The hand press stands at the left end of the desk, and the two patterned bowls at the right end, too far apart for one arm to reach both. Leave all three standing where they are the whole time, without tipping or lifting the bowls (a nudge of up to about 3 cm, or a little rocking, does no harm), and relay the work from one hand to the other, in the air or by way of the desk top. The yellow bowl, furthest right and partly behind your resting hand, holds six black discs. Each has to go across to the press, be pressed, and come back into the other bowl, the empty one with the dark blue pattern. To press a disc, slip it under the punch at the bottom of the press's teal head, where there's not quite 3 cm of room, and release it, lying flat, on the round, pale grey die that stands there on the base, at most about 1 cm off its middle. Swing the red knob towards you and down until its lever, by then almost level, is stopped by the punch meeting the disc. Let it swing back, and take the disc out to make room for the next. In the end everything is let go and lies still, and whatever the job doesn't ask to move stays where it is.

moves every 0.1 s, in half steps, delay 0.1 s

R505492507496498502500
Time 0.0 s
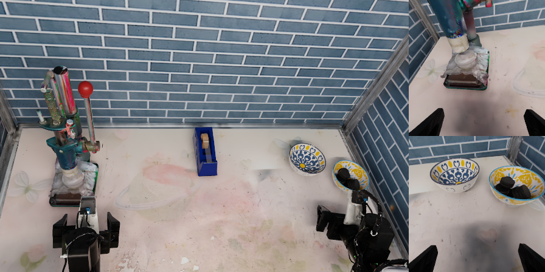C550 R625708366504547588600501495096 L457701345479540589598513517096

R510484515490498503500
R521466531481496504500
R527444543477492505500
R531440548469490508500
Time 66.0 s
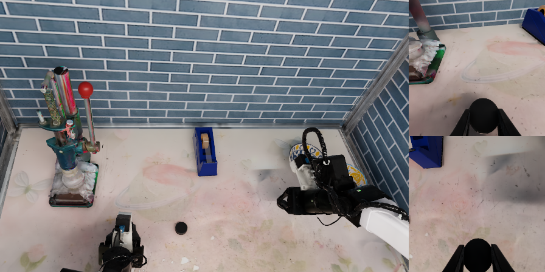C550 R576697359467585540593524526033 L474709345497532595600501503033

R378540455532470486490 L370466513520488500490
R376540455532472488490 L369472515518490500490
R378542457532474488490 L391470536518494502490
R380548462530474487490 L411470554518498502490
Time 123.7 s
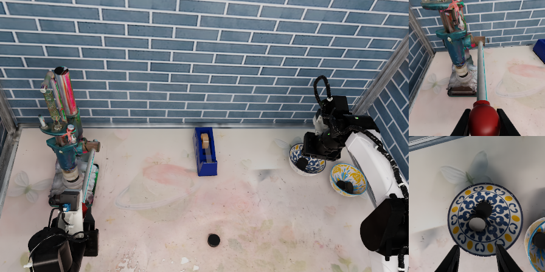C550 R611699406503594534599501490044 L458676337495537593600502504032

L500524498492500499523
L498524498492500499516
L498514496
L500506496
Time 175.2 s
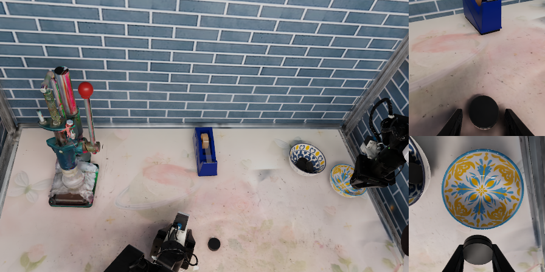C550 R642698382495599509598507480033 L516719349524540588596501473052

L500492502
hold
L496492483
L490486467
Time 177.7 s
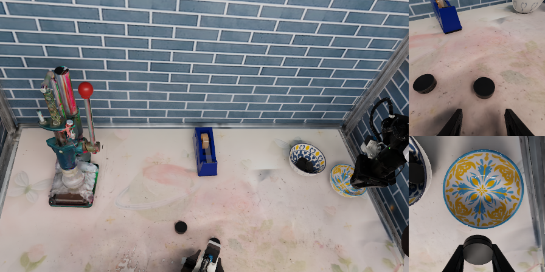C550 R642698382495599509598507480033 L535715330533540586593500464052

hold
hold
L508504515
L515508526500502500500
L513510524
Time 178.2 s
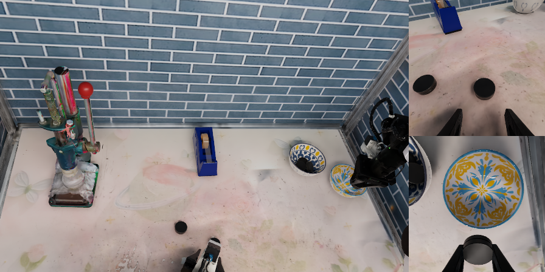C550 R642698382495599509598507480033 L535715332532539586594500465052

L512516520
L514518514498506502500
L516520516498508502500
L516516514498508502500
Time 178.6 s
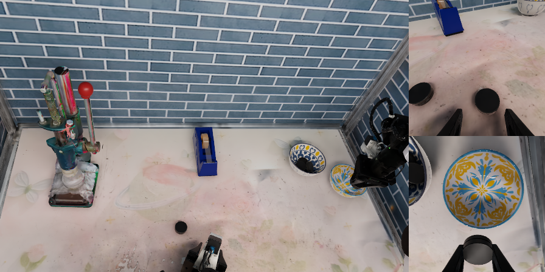C550 R642698382495599509598507480033 L536717336531539587594500467052

L513512508498508502500
L515510506500508502500
L513514506500508502500
L513516508498506504500
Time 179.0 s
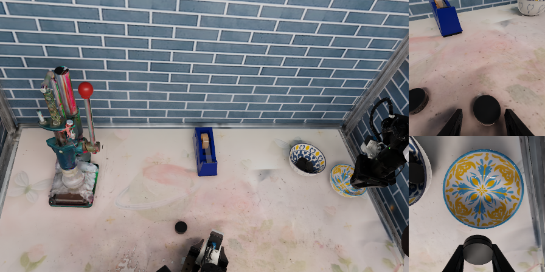C550 R642698382495599509598507480033 L537718338531539586594499466052

L513514510500506502500
L513508506500506502500
L510510501500506502500
L508508497500506502500
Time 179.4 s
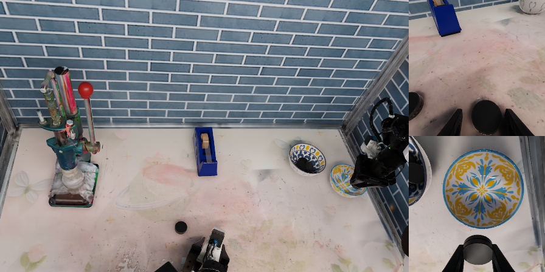C550 R642698382495599509598507480033 L538719340531540586594500466052

L506506497500506502500
L506506497500506502500
L506506497500506502500
L506506497500506500500
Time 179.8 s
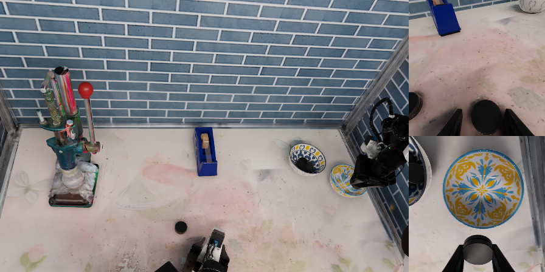C550 R642698382495599509598507480033 L538719340531540586594500466052

L506502499
L504500498
hold
hold
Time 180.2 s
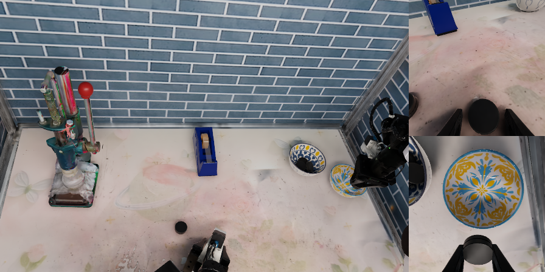C550 R642698382495599509598507480033 L539720339533540585593500464052

hold
hold
L498500500500500500468
L498500500500500500468
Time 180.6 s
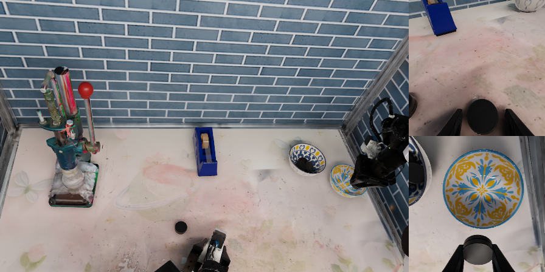C550 R642698382495599509598507480033 L539719339534540585593500463037

L498500500498500500483
L498500500498500500488
L498500500500498500488
L498500498500498502488
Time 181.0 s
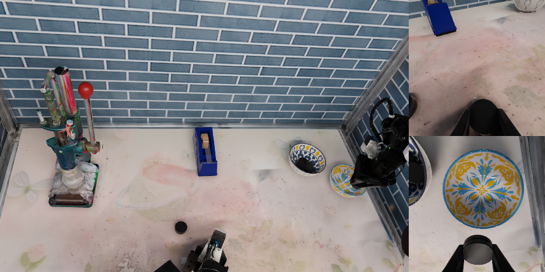C550 R642698382495599509598507480033 L539719340534540585593500463033

R482498496500498500490 L498480498
R463498490500494500490 L498460498
R430494482500486500490 L466444502502494500490
R400484480502480498490 L435430504504488498490
R372478479506474499490 L384446509508482499490
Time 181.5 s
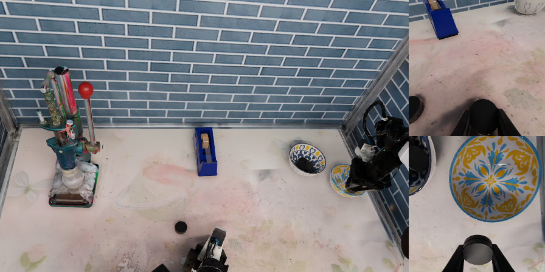C550 R633698378494600505599507486033 L535713340532539586594500466033

R358480477506472499490 L358468511508478501490
R354486473506472499490 L346480510510478501490
R356490471506474499490 L351472513514480498490
R361500466504476498490 L361454516521482494490
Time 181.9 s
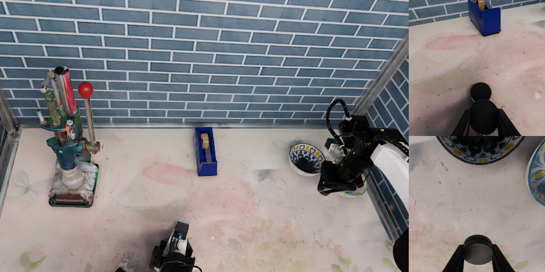C550 R608696371493600505600507505033 L508714341516541590598502482033

R361504464504476498490 L365444520525482493490
R364512458504476498490 L367444521527484495490
R364518454506478499490 L365448520525486497490
R367526450506478499490 L367450519524488499490
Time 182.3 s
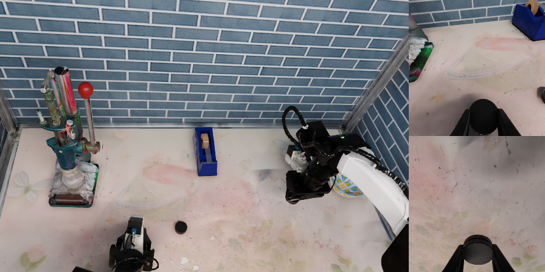C550 R584698362493600502597506522033 L480711344500535594600501499033

R369530450506480499490 L367454517524488499490
R369534450506480499490 L371460515522490501490
R369542448506480501490 L371470517518490500490
R371552449504482498490 L393472538518494502490
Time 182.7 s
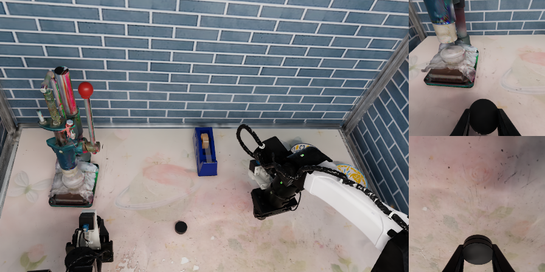C550 R561700351493600503593506537033 L454708345486529595599499515033

R373566447500482496490 L411470558518498502490
R390572457498486496490 L450478581514504504490
R403566470500488498490 L473486591510506503490
R434562492504494500490 L490496581504506502490
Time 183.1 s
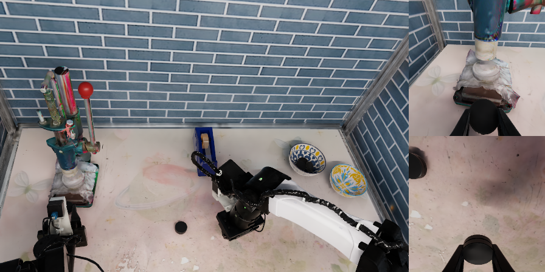C550 R543709339495600500587505549033 L440705356482521596598499519033

R457566507 L498508564
R478570516 L504510535
R490576513 L508510519
R495564511 L507506507
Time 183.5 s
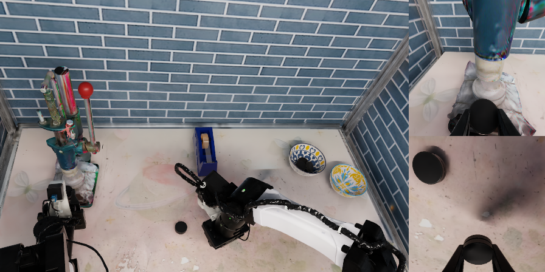C550 R538715338493600502586505550033 L439705363483521596598499518033

R495548511 L507502507
R495534511502502498518 L507500507
R497530510500502496518 L507500507
R499530506500502496513 L505498507
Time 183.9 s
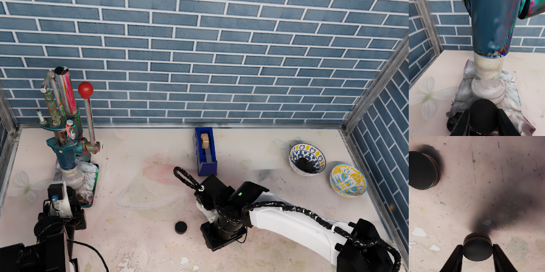C550 R538717339492600503587506550049 L439706363483521596598499517033

R499530506 L503498506
R500526504
R502518504
R500508502
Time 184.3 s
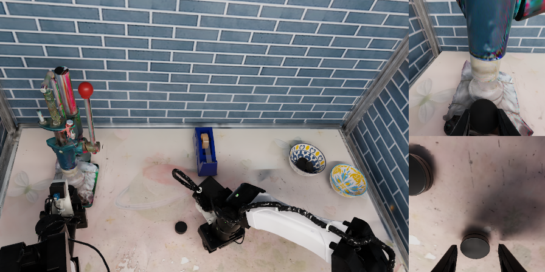C550 R538721340494600503587504549050 L440706364484521596599499517033

hold
R500482500
R502466498
R492438501504496502500
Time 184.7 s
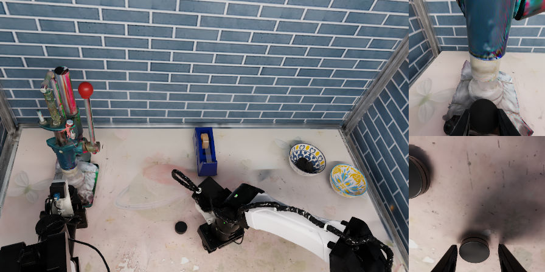C550 R538721340494600503587504549050 L440706364484521596599499517033

R479410506507494505500
R439410521524488515505
R408424527538480521505
R400454527542478521505
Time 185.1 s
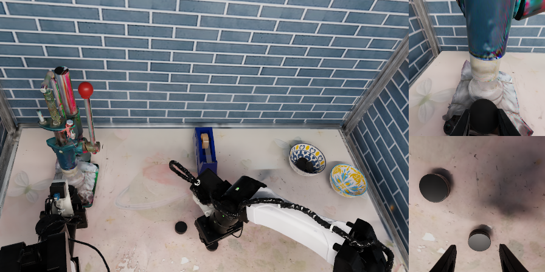C550 R532712343490599510586503552054 L440706364484521596599499517033

R400468532542478523500
R425486539532486518500
R449502538523490513500
R470504531513494508500
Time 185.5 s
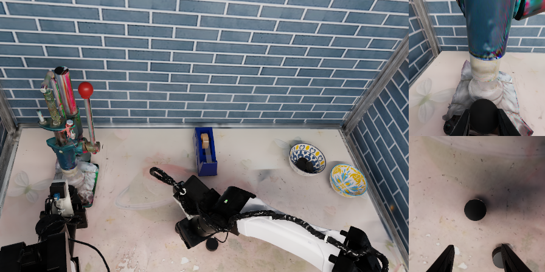C550 R520712344482596523580501559056 L440706364484521596599499517033

R479496522509496507500
R486488516507496505500
R488484515507498505500
R490486513505498505500
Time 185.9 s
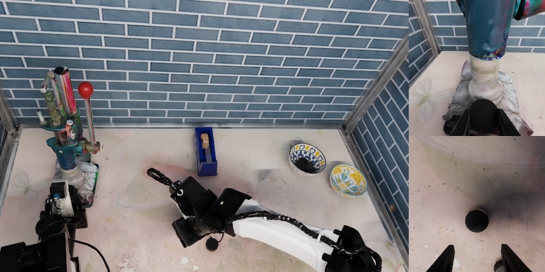C550 R519713345481595525580501560056 L440706364484521596599499517033

R491486511505498505500
R491486511504498504500
R493486509
R495490507
